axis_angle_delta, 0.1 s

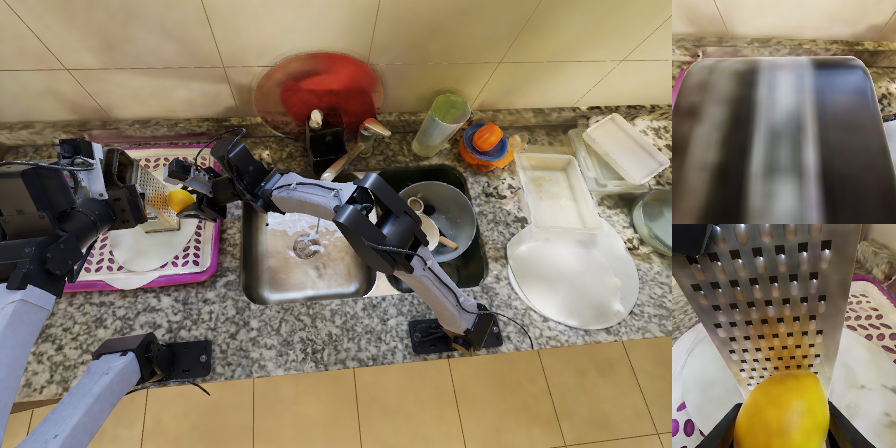R 321 264 69, -6 93 -35, 100 3 -9, 55. L 294 331 171, 71 3 -70, 5 -100 1, 65. Camera 9 -3 707, 35 -9 -93, -9 -99 6

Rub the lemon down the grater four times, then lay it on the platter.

right position: -1.2 -0.5 -2.2; rotation: -0.93 0.34 0.13 3.8; gripper: 4.9
left position: -1.6 -1.5 -2.1; rotation: -0.53 0.78 -0.34 7.0; gripper: 5.9
